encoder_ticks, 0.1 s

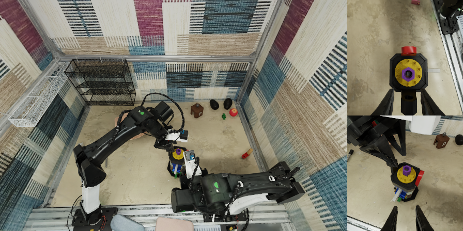R joints 98 60 66 -83 56 76, 121 -126 260, 80 22 -56, 26 -97 -2, 25. L joints -50 113 122 -78 23 51, 238 -72 231, -10 -50 -86, -97 24 -3, 36. Camera -132 -73 893, 64 -1 -77, -3 -100 -1
3160,2735,2802,1099,2683,2917,25,1478,3339,3431,1163,2310,2628,36

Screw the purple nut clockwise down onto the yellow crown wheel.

3160,2735,2802,1099,2683,2917,26,1480,3338,3442,1149,2320,2632,36
